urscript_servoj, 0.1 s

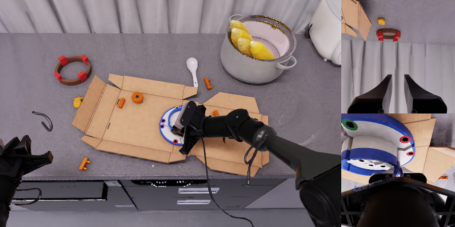R joints 23 99 -55 72 34 -100, 333 -32 54, 31 68 -67, -91 41 0, 8. L joints 6 34 -32 8 28 -9, 231 339 203, 91 16 -39, -18 98 0, 17. Camera -8 -2 711, 52 -2 -85, -3 -100 0
servoj([0.4052, 1.7296, -0.9562, 1.2560, 0.5888, -1.7524]) # right
rq_move(232) # right
servoj([0.1017, 0.5976, -0.5670, 0.1437, 0.4827, -0.1561]) # left
rq_move(205) # left

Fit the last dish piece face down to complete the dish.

servoj([0.4035, 1.7303, -0.9562, 1.2560, 0.5927, -1.7525]) # right
rq_move(255) # right
rq_move(208) # left
